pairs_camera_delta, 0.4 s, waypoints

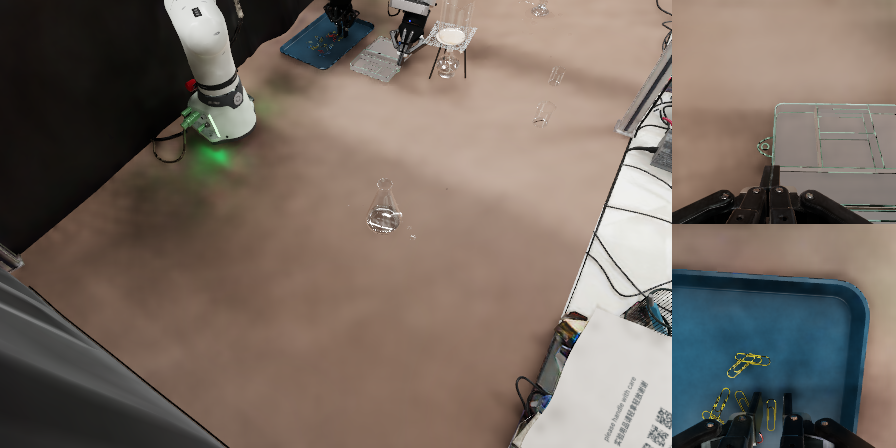R 24 -679 1524, 8 56 82, 83 42 -37, 20. L 209 -527 1398, -30 89 36, -83 -42 36, 2. Camera 900, -7 -56 -82

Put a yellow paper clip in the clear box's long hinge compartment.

R: position x=+2 y=+4 z=+9 rotation rx=+0.1 ry=-0.2 rz=+0.0 grip=-1 | L: position x=+0 y=+1 z=-1 rotation rx=+0.0 ry=+0.0 rz=+0.1 grip=-2
